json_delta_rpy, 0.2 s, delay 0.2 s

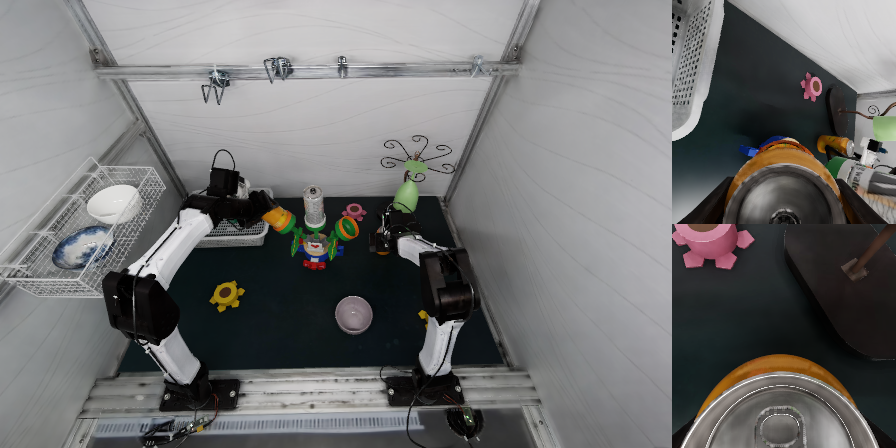R 472 -255 65, 61 0 -79, 1 -100 2, 87. L 459 144 253, 57 -47 -68, 13 -76 64, 66. Camera -135 -60 882, 65 -1 -76, -2 -100 0

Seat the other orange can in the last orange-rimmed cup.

{"right": {"position": {"x": -0.3, "y": 3.0, "z": -0.4}, "rotation": {"roll": 0.1, "pitch": 0.0, "yaw": -0.4}, "grip": 1.00}, "left": {"grip": 0.28}}
